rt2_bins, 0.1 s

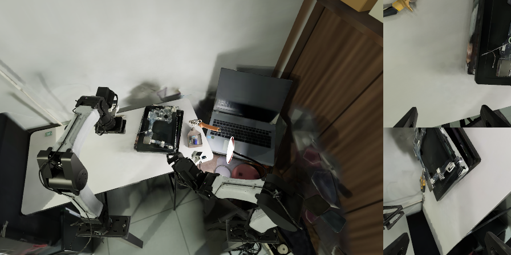R 239 33 121, 64 57 -52, -38 -35 -86, 91. L 360 300 170, 20 3 -98, 3 -100 -2, 75. Camera -143 -48 948, 57 1 -82, 3 -100 1

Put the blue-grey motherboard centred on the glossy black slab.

0 128 128 128 128 128 128 11 123 134 131 128 128 127 53
